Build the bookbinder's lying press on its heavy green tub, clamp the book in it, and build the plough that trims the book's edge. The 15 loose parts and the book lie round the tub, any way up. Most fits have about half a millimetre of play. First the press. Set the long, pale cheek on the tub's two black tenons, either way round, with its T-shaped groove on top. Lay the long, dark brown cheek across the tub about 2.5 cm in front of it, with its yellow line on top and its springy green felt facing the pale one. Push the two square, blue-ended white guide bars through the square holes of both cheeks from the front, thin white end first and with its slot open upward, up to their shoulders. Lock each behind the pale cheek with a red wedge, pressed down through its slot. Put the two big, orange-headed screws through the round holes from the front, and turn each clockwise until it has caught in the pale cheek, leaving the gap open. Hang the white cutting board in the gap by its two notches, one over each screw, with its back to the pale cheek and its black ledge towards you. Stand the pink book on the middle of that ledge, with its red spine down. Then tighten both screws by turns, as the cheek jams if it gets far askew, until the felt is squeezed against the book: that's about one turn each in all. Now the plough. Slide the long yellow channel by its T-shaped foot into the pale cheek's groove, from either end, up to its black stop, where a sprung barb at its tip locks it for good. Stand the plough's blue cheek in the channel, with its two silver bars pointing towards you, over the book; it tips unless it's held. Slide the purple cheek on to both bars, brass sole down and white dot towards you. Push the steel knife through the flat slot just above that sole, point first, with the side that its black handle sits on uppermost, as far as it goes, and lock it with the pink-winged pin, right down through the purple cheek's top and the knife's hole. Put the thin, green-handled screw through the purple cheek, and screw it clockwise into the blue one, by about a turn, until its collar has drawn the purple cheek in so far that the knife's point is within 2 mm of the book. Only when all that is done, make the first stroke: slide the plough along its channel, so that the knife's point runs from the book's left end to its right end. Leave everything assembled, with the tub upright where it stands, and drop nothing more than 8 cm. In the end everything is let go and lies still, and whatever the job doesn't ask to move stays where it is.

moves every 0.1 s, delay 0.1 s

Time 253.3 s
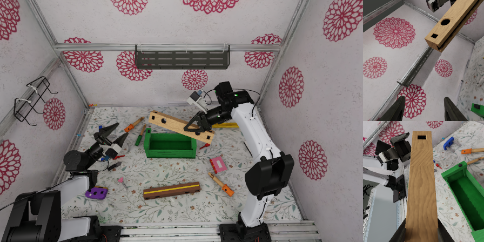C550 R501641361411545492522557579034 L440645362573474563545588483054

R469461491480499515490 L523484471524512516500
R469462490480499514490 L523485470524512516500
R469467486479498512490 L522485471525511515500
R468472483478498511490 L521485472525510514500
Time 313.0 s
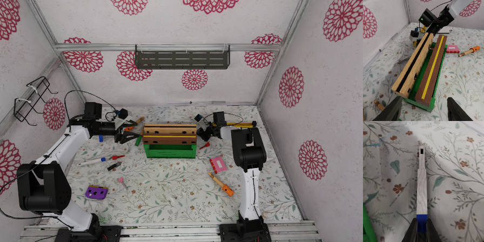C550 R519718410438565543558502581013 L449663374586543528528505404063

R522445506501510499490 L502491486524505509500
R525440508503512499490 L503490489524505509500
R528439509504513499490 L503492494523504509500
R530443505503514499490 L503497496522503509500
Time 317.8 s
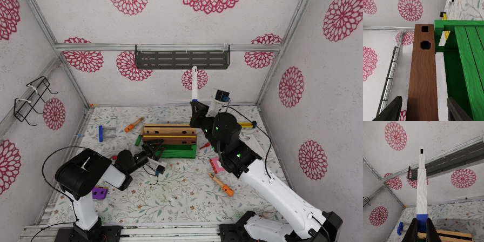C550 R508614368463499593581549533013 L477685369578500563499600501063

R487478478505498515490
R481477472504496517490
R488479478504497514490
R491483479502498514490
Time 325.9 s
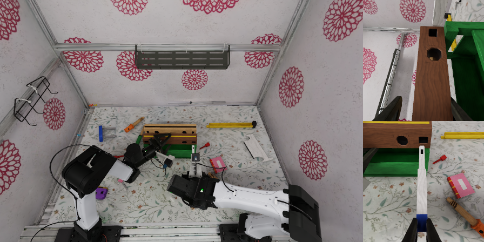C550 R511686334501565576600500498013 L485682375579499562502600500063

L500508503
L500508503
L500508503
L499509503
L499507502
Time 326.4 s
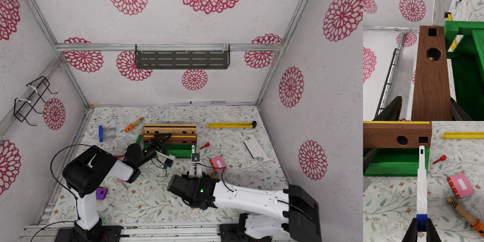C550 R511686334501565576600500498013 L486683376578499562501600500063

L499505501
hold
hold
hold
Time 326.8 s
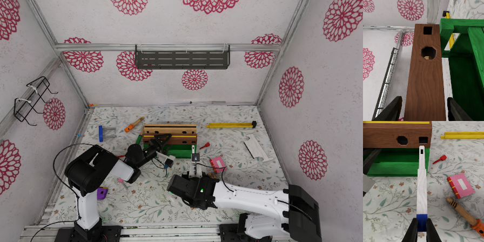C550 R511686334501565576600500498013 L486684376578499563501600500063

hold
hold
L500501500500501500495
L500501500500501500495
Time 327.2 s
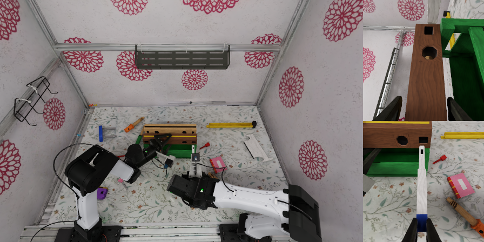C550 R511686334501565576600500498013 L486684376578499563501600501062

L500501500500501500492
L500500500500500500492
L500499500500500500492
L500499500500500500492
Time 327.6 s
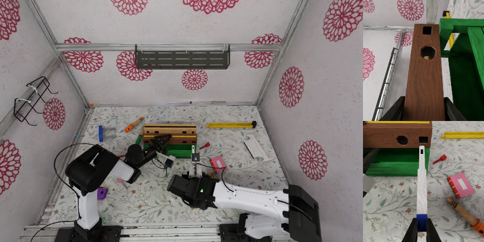C550 R511686334501565576600500499013 L486684376578499563501600501052

L500499500500500500492
L500499500500500500492
L500499500500500500492
L500499500500500500495
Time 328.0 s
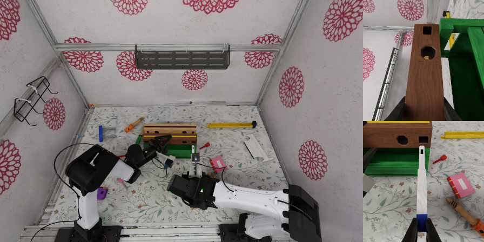C550 R511686334501565576600500499013 L486684376578499563501600501044

L500499500500500500495
L500500500500500500506
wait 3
R500497500
R500494500500500502490
R500491500
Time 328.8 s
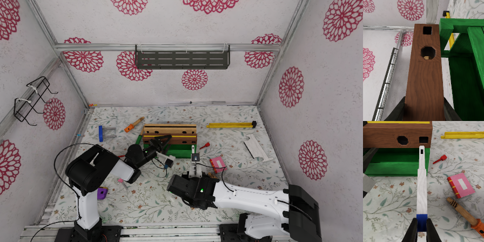C550 R510685334501565576600501499013 L486684376578499563501600501044

R501490500500500502490
R502491500
R502494502
R502497505501500501490
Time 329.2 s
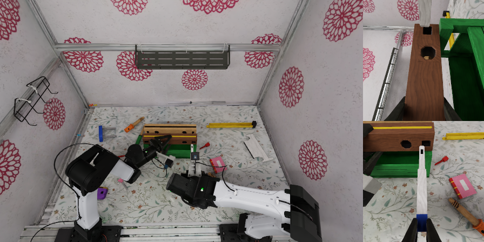C550 R509683335499565576600503499013 L486684376578499563501600501044

R501498506
R500499507501499500490
R500501508
R501502506
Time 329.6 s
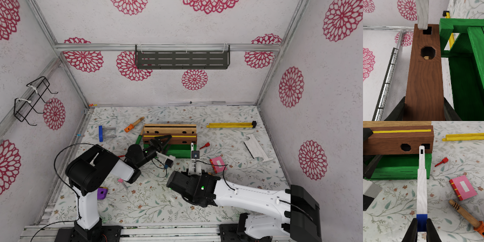C550 R509683336499565576600504498013 L486684376578499563501600501044

R503504505500499498490
R506507504499499497490
R508508503499500496490
R507508502499500497490
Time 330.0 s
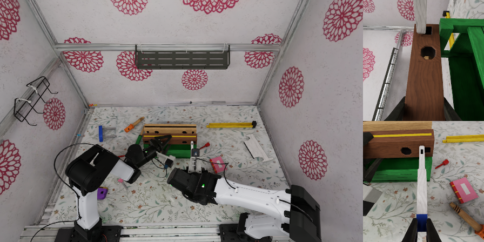C550 R509682338499564577600504498013 L486684376578499563501600501044

R506508500499499497490
R505508500499499497490
R505508500499499497490
R505507500
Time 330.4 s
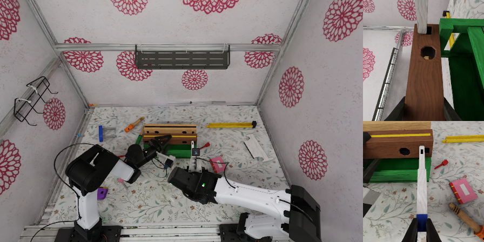C550 R510683339499564576600503498013 L486684376578499563501600501044

R505507501
R504505501
R502502501
hold
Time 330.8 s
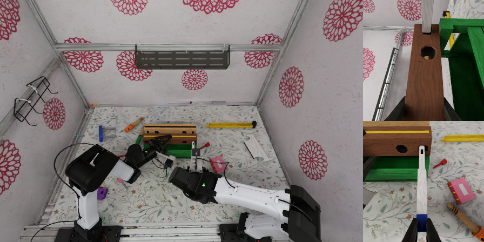C550 R511684339500565576600501498013 L486684376578499563501600501044

R501502500
R501502501
R501502501
hold
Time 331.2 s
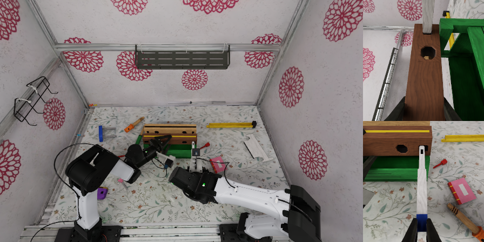C550 R511684339500565576600501499013 L486684376578499563501600501044

hold
R499500503
R499499506
R498499507
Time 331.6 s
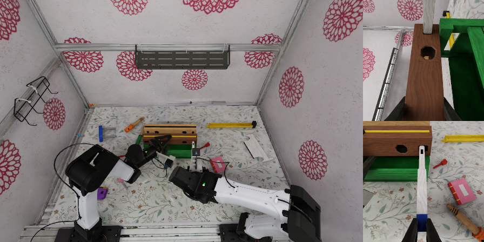C550 R511685340500565576600501499013 L486684376578499563501600501044

R497498507501499501490
R496497508
R496495508
R496494509
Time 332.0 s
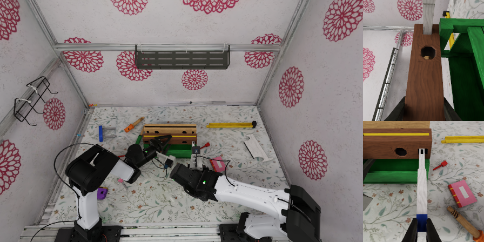C550 R511685342500565576600501499013 L486684376578499563501600501044

R495493509502500502490
R493492510502500503490
R493491508502500503490
R493491509502500503490
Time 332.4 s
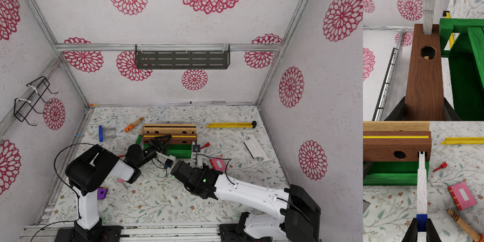C550 R511685343500565576600501499013 L486684376578499563501600501044

R493491511502500503490
R493491510502500503490
R493490511502500503490
R493490511502499503490
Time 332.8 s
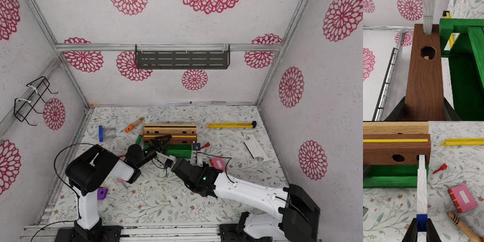C550 R512685345501565576600501498013 L486684376578499563501600501044

R493490510502499503490
R492490510502499503490
R492490511503500503490
R492490510503500503490
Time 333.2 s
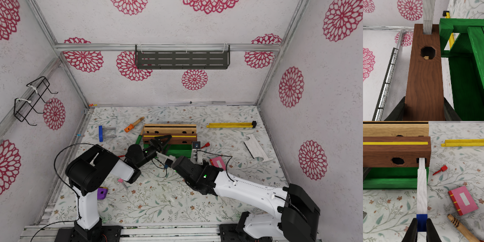C550 R512685347500565576600501499013 L486684376578499563501600501044

R492490511502500503490
R493490512502500503490
R493490511502500503490
R493490511502499503490
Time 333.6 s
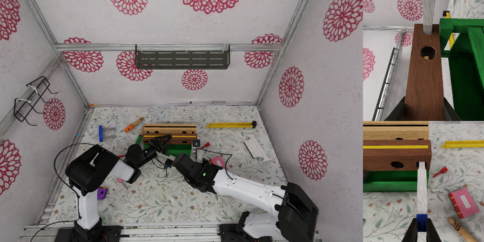C550 R512685349501565576600501498013 L486684376578499563501600501044

R492490511502499503490
R492490510502499503490
R493492509502500502490
R495494508
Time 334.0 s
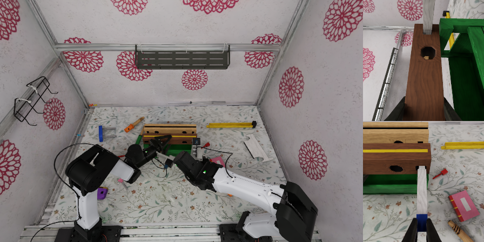C550 R512685351501565576600501498013 L486684376578499563501600501044

R497497508501500501490
R497497507
R496497505
R496497504
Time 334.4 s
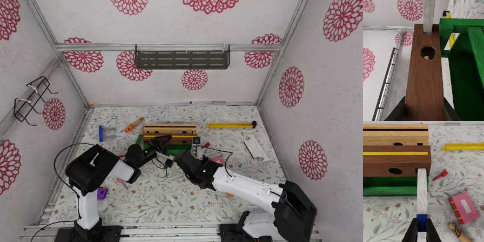C550 R512685353501565576600501498013 L486684376578499563501600501044

R496497504
R496497504
R497497503
R497497503
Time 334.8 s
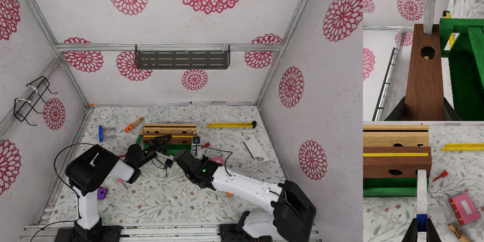C550 R512685353501565576600501498013 L486684376578499563501600501044

R498497502
R498497502
R499497502
R499497502
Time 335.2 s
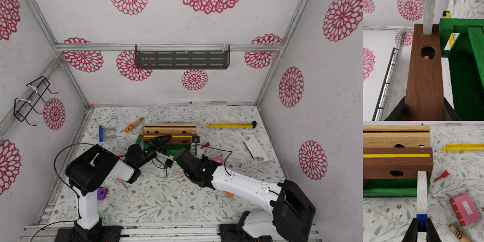C550 R511685354500565576600501498013 L486684376578499563501600501044

R499498502
R500498502
R499497503
R498497504
R498496507502501501490
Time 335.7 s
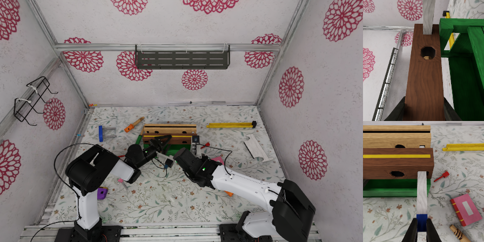C550 R511685354500565576600501499013 L486684376578499563501600501044

R499495509
R499495510503500501490
R499494512503501502490
R498493512504501502490
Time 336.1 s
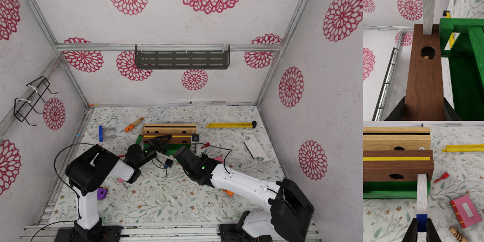C550 R511685356501565576600501498013 L486684376578499563501600501044

R498493511504501502490
R498493512504501502490
R499492513504501502490
R498492511504501502490
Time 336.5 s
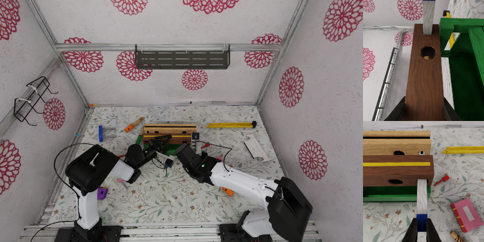C550 R511685358501565576600501498013 L485684376578499563501600501044

R498492512504501503490
R498492513504501503490
R498492511503501503490
R498492511503501503490
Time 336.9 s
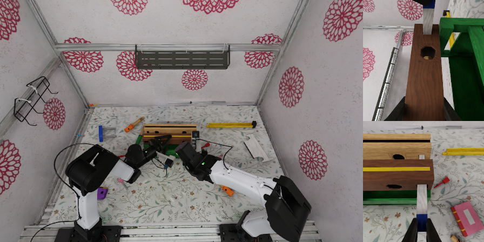C550 R512685360501565576600501498013 L485684376578499563501600501044

R498491512504501502490
R498491513504501502490
R498492514504501502490
R498491514504501503490
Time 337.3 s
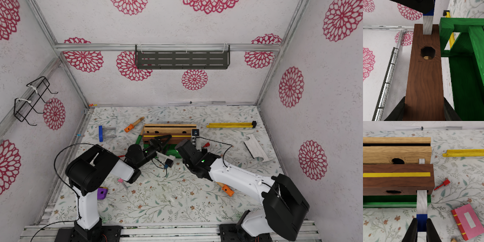C550 R512685362501565576600501498013 L485684376578499563501600501044

R498491515504501503490
R498491515504501503490
R498491515504501502490
R499491515504502502490
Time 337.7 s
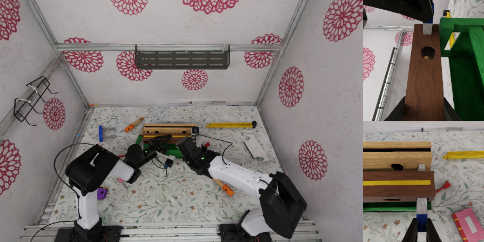C550 R512685365501565576600501498013 L485684376578499563501600501044

R499491514504502502490
R499492511504502503490
R499492509504502503490
R499492509504502503490
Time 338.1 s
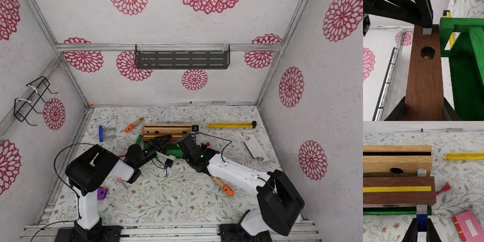C550 R512685367501565576600500498013 L485684376578499563501600501044

R499491509504502503490
R499491509504502503490
R499492509504502503490
R500500500500500500490
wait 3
R500500500500500500524 L500500500500500500490
R500500500500500500524
R500500500500500500519
R501503498
R502505497
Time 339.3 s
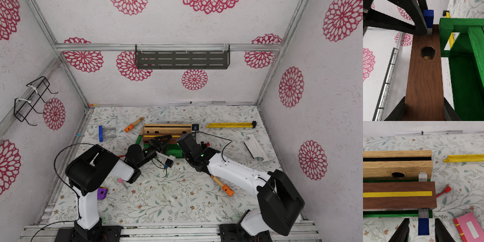C550 R511683368500564577600502498035 L486684376578499563500600501044

R501505497
R502494486499500498500 L500499500500500500520
R503483476500499497500 L500499500500500500520
R504483478 L500500500500500500514
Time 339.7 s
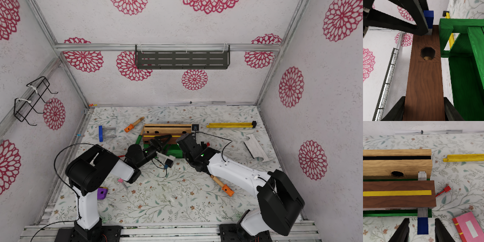C550 R512684367501565576600500498035 L486684376578499562500600501056

R503484477502496497500 L488497491500500499500
R503492477502492495500 L477495481500501498500
R503498479501492494500 L477494480
R498504481502486493500 L474492482497499497500
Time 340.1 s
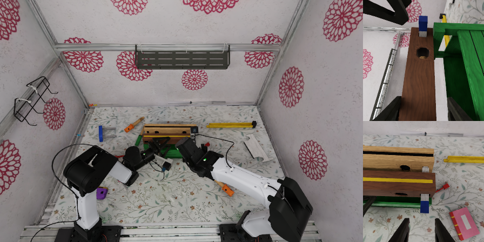C550 R511679361498563577600498504035 L482686372579501561500600498063

R493506486504482493500 L472497483492497497500
R490508488506478492500 L466499482485494495471
R485506490507475492500 L465499485481490493471
R484503494509475491500 L470501487477490492484
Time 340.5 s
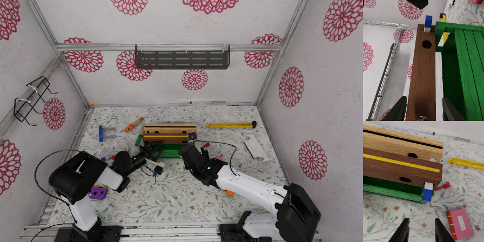C550 R511682357491562578597489520035 L473684366577503564504600491042

R483502496510475491500 L473506487474489491500
R484502499512476491500 L474513489471488491500
R485501500513476491500 L475519489470487491500
R484503502514476490500 L475523491470486492500
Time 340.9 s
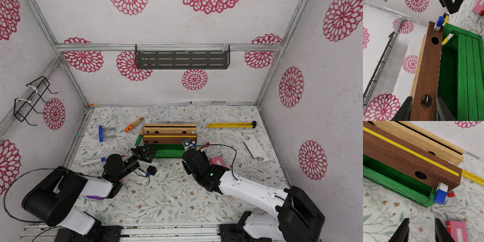C550 R508685356480558579589476539035 L467681361573508568516595472034

R482504502514476489500 L476525493469486492500
R482501503515477489500 L476526496470485492500
R482501503516478489500 L476527497470485492500
R483500503517479489500 L477524501472484491500
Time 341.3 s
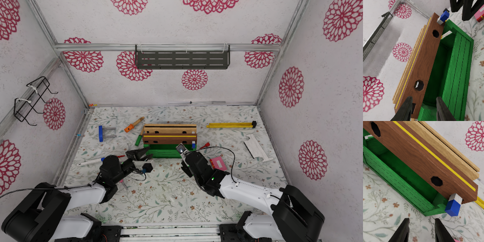C550 R504688356470551580574460554035 L462682358568517572529583453034

R484498503518479490500 L478518504474484490500
R484495504519480490500 L478517505475483490500
R484493504519480490500 L478515506475482490500
R484492504520481490500 L479513507476482490500
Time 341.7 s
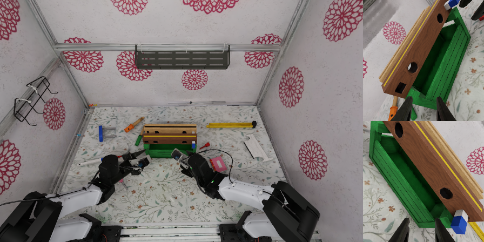C550 R501689358461543581558443559035 L457687358560529574544566439034

R484492503521482490500 L479513506477481490500
R485492503522482489500 L478514505477481490500
R486491503523483489500 L477513505478481490500
R487489504523484490500 L477511505479480490500
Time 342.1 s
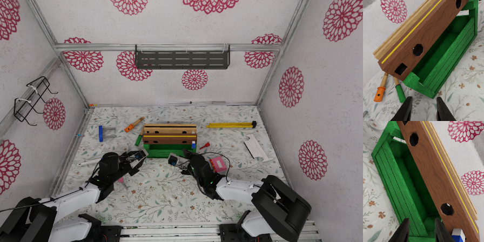C550 R497689360453534581540426555035 L452691359552540575560546434034

R488489503524485490500 L478510505480480490500
R489488502524486490500 L478509504480479491500
R489488502525486489500 L477509504480479491500
R490487502525487489500 L476510503481478491500
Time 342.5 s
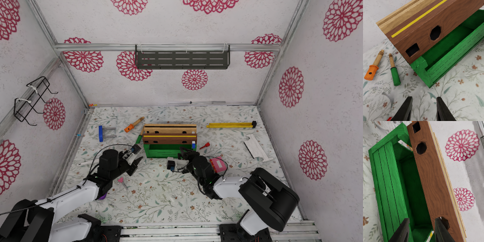C550 R495688363446524581524412542035 L447694360544550574575525439034

R491488502526488489500 L475512502480477492500
R491487502526489490500 L476514501480477492500
R492485503526491491500 L476513501480477492500
R492483503524492493500 L475513500481476493500
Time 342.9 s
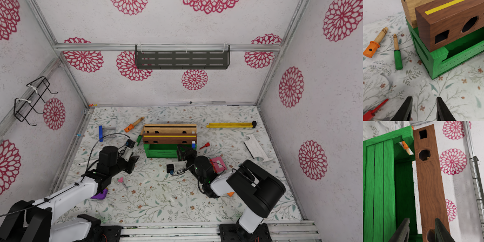C550 R492688366441514580508403523035 L441696361535560572588506452034

R492480503522493495500 L474514499481476493500
R493484502517494497500 L475512498482476494500
R495489501513495498500 L474511498482475494500
R496493499508496499500 L475510496483475494500
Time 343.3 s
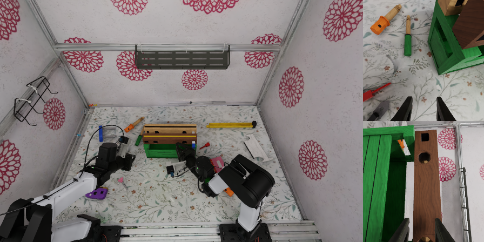C550 R491686368438505579500400507035 L436698362526569568596491472034

R497494498505497500500 L474510496483475494500
R497493497503497501500 L474510494483474495500
R497494497503498502500 L473509494483474496500
R497494497502498502500 L474507493484474496500
